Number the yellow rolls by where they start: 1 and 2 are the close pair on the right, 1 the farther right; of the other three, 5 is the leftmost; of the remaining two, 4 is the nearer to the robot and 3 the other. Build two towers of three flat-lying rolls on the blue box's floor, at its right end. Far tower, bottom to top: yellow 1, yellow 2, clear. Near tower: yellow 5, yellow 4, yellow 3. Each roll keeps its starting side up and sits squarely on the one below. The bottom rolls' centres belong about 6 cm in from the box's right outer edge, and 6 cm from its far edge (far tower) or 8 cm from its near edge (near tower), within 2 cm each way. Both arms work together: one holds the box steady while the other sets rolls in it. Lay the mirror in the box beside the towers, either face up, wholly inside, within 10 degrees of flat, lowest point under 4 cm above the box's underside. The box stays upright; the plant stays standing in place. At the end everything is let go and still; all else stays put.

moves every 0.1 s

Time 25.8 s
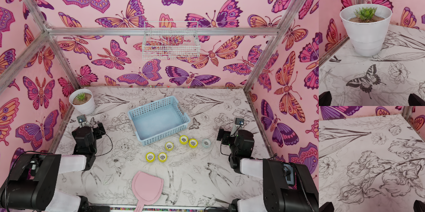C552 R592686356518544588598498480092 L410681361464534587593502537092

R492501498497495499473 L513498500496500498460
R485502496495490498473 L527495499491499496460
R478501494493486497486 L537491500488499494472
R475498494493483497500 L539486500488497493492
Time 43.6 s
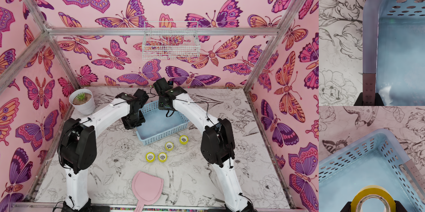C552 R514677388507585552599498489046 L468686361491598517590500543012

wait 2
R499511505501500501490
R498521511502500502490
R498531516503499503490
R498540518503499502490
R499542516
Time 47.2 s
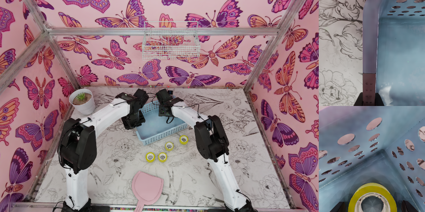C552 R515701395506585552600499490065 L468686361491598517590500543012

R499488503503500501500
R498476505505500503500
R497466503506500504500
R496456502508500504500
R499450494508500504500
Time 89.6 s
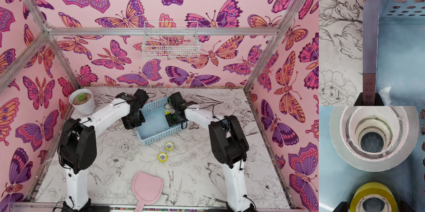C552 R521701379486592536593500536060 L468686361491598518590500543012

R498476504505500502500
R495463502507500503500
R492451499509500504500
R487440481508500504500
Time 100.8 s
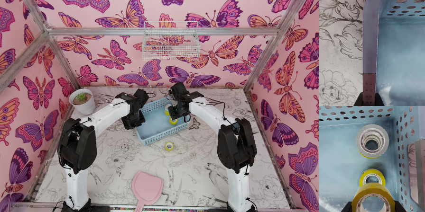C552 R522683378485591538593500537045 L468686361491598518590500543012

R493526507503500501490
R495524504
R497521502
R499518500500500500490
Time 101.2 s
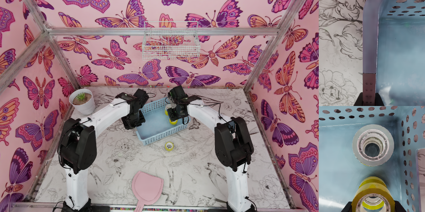C552 R521689380484591539593500537045 L468686361491598518590500543012

R500516499499500499490
R501516499
R501516497498500499490
R501515497
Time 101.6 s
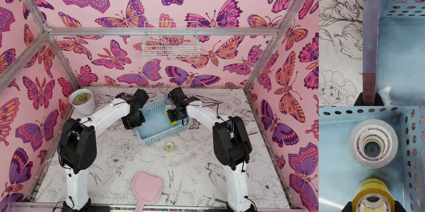C552 R521692380485591538593500537045 L468686361491598518590500543012

R501514497498500499490
R501514497
R501512496
R500508497
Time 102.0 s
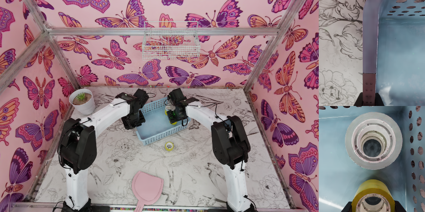C552 R521695380485592537593500537045 L468686361491598518590500543012

R500505497
R501505497
R500505497
R501505497
R500504498
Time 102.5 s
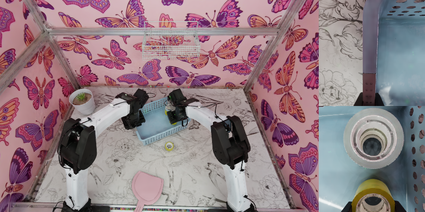C552 R521695379485592537593500537045 L468686361491598518590500543012

R500502498
R500502498
R500502498
R501502498
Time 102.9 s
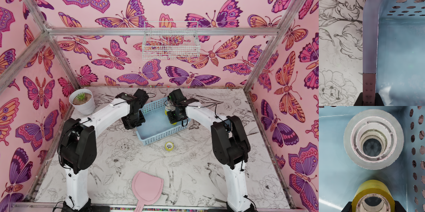C552 R521695380485592537593500537045 L468686361491598518590500543012

R501502498
R501502498
R501502498
R501502498
R501501498
R501501498
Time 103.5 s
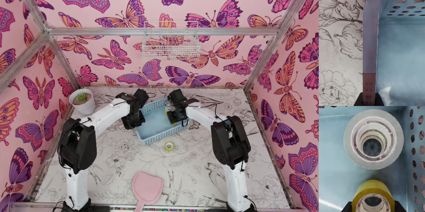C552 R521695380485592537593500537045 L468686361491598518590500543012

R501502498499500499518
R501501498499500499518
R501501499499500499514
R499496503
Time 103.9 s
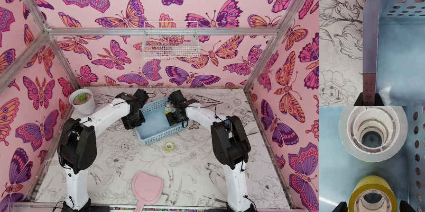C552 R522697378486593535593500537061 L468686361491598518590500543012

R498495504
R498495505
R497484507504500502500
R497473508506500503500
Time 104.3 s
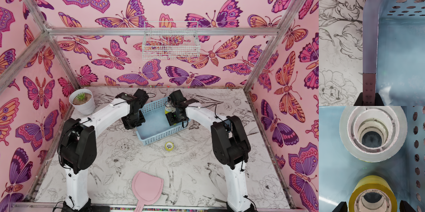C552 R522697378486593535593500537061 L468686361491598518590500543012

R495461504508500504500
R494450499510500505500
R494444486509500504500
R495445474508500504500
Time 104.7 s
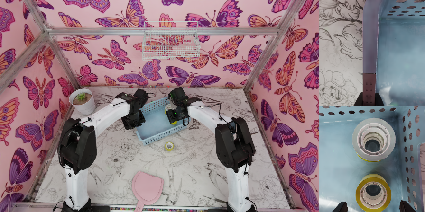C552 R521687377484590540593500537061 L468686361491598518590500543012

R495455462504500502500
R497465457
R499470458
R501474456499502499500
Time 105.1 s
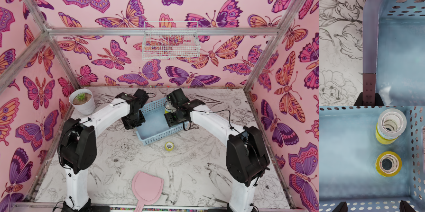C552 R518678365482590540592501539061 L468686361491598518590500543012

R500475455
R499488454498502499500
R498500454497502498500
R499514460498503498500
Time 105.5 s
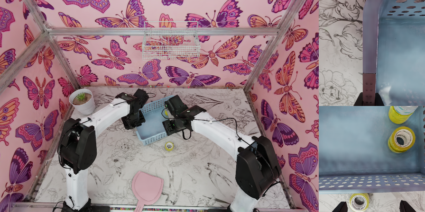C552 R516676351483591537591501540061 L468686361491598518590500543012

R500521468499503499500
R501514480501503500500
R498507489504503502500
R496501494506503504500
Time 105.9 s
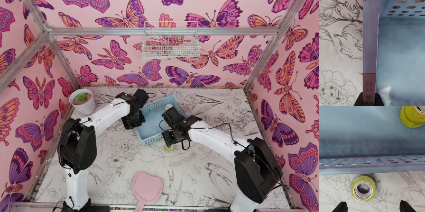C552 R516685343487594532592499540061 L468686361491598518590500543012

R495502492506502503500
R496501493505502503500
R496498496505502503500
R497496497505502503500
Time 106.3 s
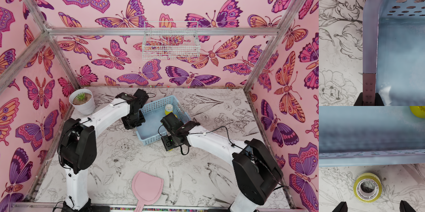C552 R515689340487594532592499540061 L468686361491598518590500543012

R498495497505502503500
R498496496505502503500
R498496496505502503500
R498495497504502502500
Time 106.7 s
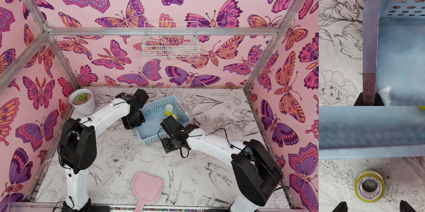C552 R515692338487594532592500539061 L468686361491598518590500543012

R498493499504502502500
R498491501504501502500
R499491501504501502500
R499491501504501502500
R499491501504501502500
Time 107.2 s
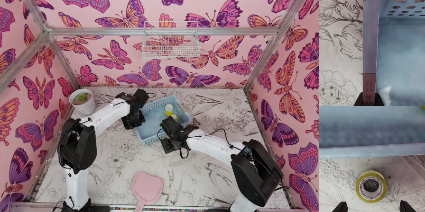C552 R515692338487594533592500539061 L468686361491598518590500543012

R499491500504501502500
R500492500504501502500
R500494500503501501500
R500497501
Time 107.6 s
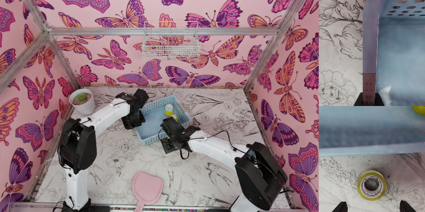C552 R515690338485592536592500538061 L468686361491598518590500543012

hold
hold
hold
R499511501
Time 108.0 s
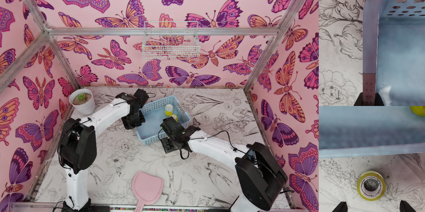C552 R515689338486592537593499538061 L468686361491598518590500543012

R498518502
R497524502
R498526502
R498524502
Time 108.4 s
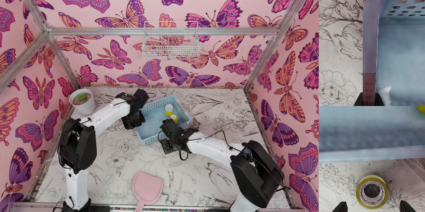C552 R514694339485592537593500538061 L468686361491598518590500543012

R498520502
R498518502
R499518502
R500519501
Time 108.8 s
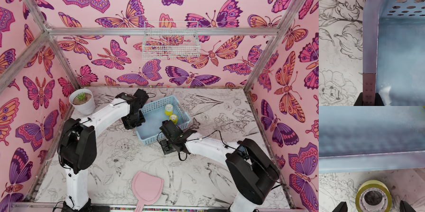C552 R513696340485591538593500538061 L468686361491598518590500543012

R500519500
R501516500
R501514499
R501511499
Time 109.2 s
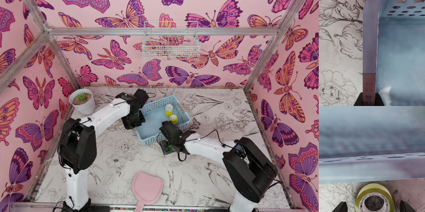C552 R513698340484591538593500538061 L468686361491598518590500543012

R502511498
R502511498497500498500
R503512497497500498500
R502510498497500498500
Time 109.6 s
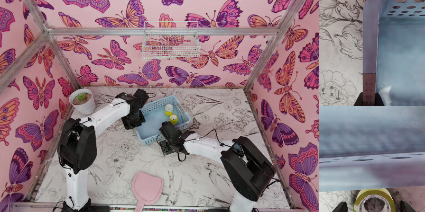C552 R513700340485592537593500538061 L468686361491598518590500543012

R502505498
R501502499
R500500500
hold
R501502499
R502505497
R503507496
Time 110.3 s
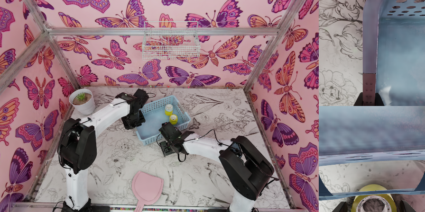C552 R514702339486592536593499538061 L468686361491598518590500543012

R503507496
R501504499
R501503499
R501503498
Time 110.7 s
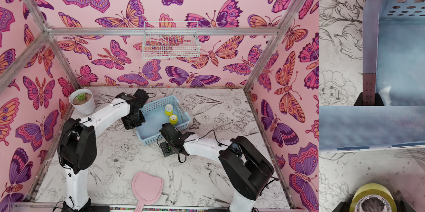C552 R514702339486592536593499538061 L468686361491598518590500543012

R501503498
R501503498
R501503498
R501503497
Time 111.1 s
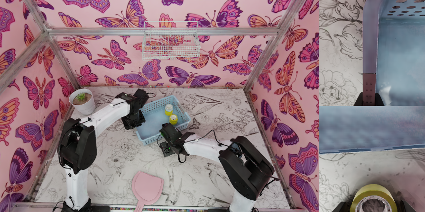C552 R514702339485592537593500538061 L468686361491598518590500543012

R501503497
R502503498
R502503498
R502502498
R502503497
R502503497
R502503498499500500468
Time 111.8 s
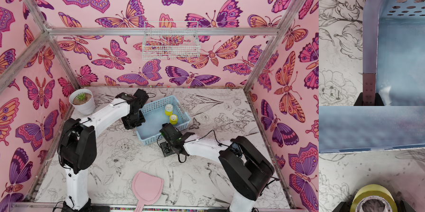C552 R514702339485592537593500538055 L468686361491598518590500543012

R502502498499500500468
R502503497499500499482
R502502497499499499488
R502502497499500499488
R503502497499500499488
R505481497
R508460497
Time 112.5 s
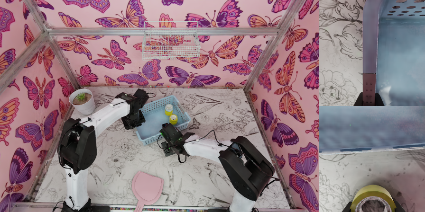C552 R514702338485592536592500538043 L468686361491598518590500543012

R512440498
R511421505
R509418514504500503490
R510427513503499502490
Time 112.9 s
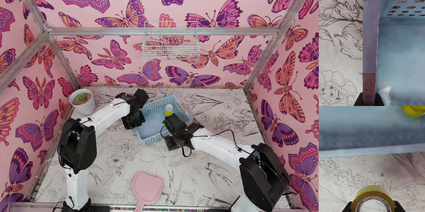C552 R517684340485592536593500537043 L468686361491598518590500543012

R510448520
R509461528
R506472538
R503483544
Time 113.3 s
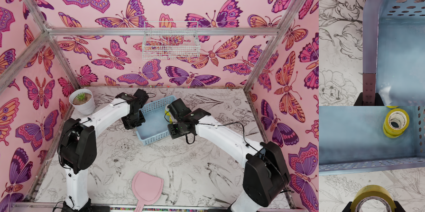C552 R521675349486592536593500536043 L468686361491598518590500543012

R501492545
R499494545
R498493544503498501490
R497489533504498502490
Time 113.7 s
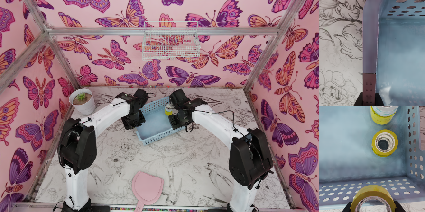C552 R522678361488594533593500536043 L468686361491598518590500543012

R497488529504498502490
R497487527504498502490
R496487528504498502490
R498488526504499502490
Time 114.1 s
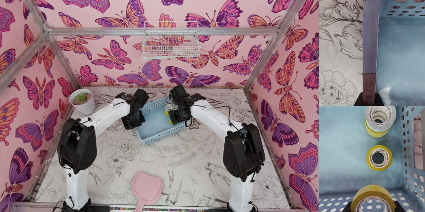C552 R522679367487593533593500536043 L468686361491598518590500543012

R499488521503499501490
R498488518503499501490
R498487518504498502490
R498487517504498502490
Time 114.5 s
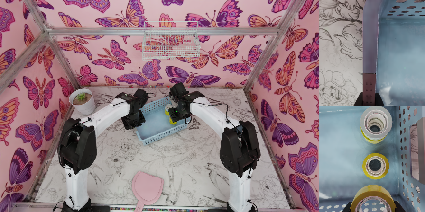C552 R523680371487594533593500536043 L468686361491598518590500543012

R498487517504499502490
R497487518504499502490
R497486514504499502490
R497486511504499502490
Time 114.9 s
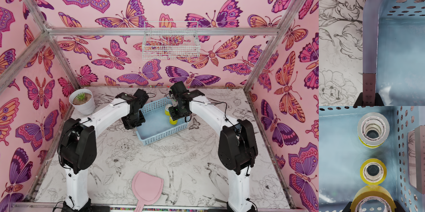C552 R523680374487594533593500537043 L468686361491598518590500543012

R498486509504499502490
R498485509504499502490
R498485509504499502490
R498485509504499502490
R498487508504500501490
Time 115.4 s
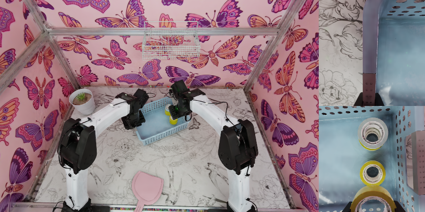C552 R523678375486593535593500537043 L468686361491598518590500543012

R498491505
R499496502
hold
hold
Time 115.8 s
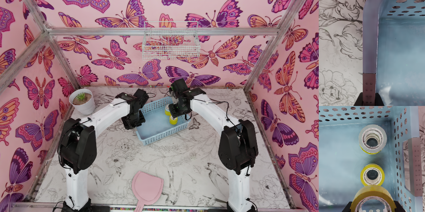C552 R523677376486592536593500537043 L468686361491598518590500543012

hold
R496506503501500501490
R493512505503500502490
R491522508503500502490
R492531508503500501490
R493534507
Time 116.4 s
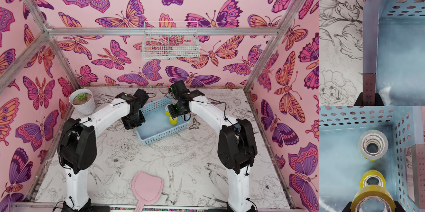C552 R521681378484591539593500537043 L468686361491598518590500543012

R494528505
R496523504
R498518502500500500490
R499518500
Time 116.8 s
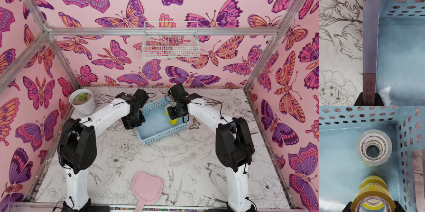C552 R521686380484591539593500537043 L468686361491598518590500543012

R501520499498500499490
R502520498497500499490
R503521497496500499490
R503521497496500499490
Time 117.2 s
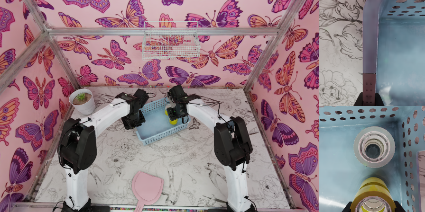C552 R521689380485591538593500537043 L468686361491598518590500543012

R502517497497500499490
R501513497
R501510497
R501509497
R501509497
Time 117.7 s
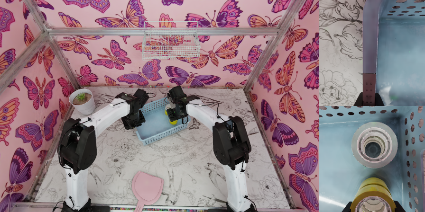C552 R521691380485592537593500537043 L468686361491598518590500543012

R501509497
R501507498
R500504499
hold
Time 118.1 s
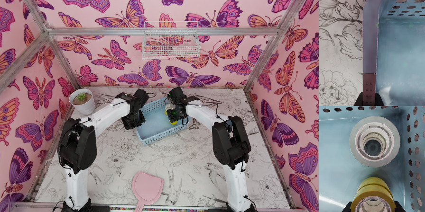C552 R521692379485592536593500537043 L468686361491598518590500543012

hold
R501502499
hold
R500502499
R501502499
R501502499
hold
R501501499
hold
R500501499500500499523
R500501499500500499523
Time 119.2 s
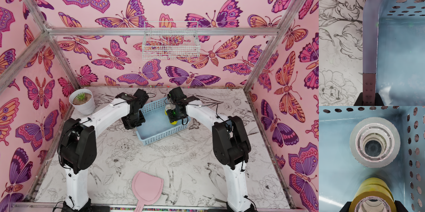C552 R521693379485592536593500537056 L468686361491598518590500543012

R501501499499500499517
R500499500
R500496501
R499494502
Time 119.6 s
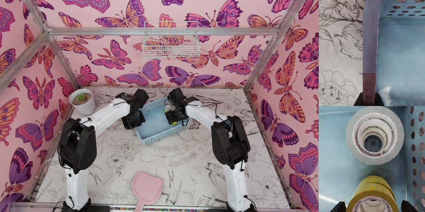C552 R521694379486593534593500537065 L468686361491598518590500543012

R498483504504500502500
R498472505506500503500
R498457503509501504500
R499442501511501505500
R505433495512502505500
R512434489511503505500
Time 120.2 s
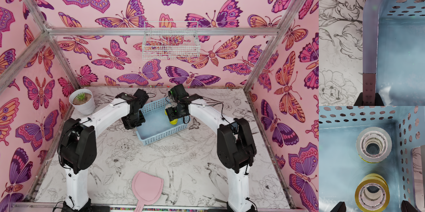C552 R521683378483590541593501537065 L468686361491598518590500543012

R523446484510504504500
R530458484510506503500
R540469489511508503500
R543472496514510504500
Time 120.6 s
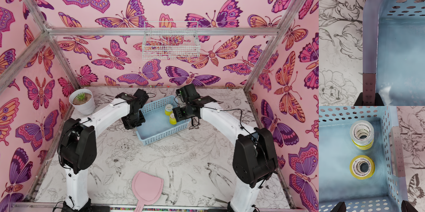C552 R531674371484587546594500533065 L468686361491598518590500543012

R544475499517510505500
R543475500518509505500
R538475502519508505500
R525475506517506505500
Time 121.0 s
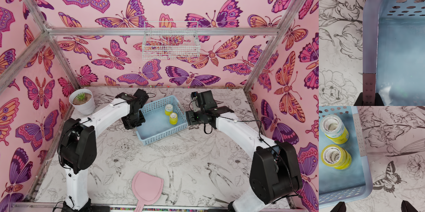C552 R545673367487582556597500523065 L468686361491598518590500543012

R519477506515504504500
R516479504514503503500
R517482501512502503500
R516482501511502503500
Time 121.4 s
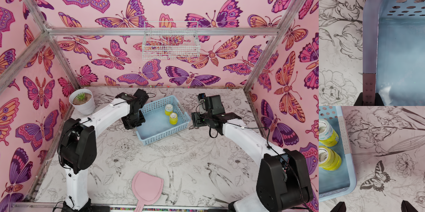C552 R552672366489578561598499519065 L468686361491598518590500543012

R512481503511502503500
R508482503510501503500
R507483502509500503500
R507483502509500502500
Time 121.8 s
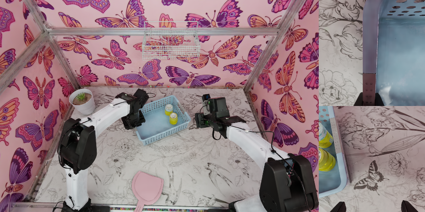C552 R555672365489576564599499517065 L468686361491598518590500543012

R507483501509500502500
R506483501509500502500
R503483502508500502500
R501483503507500502500
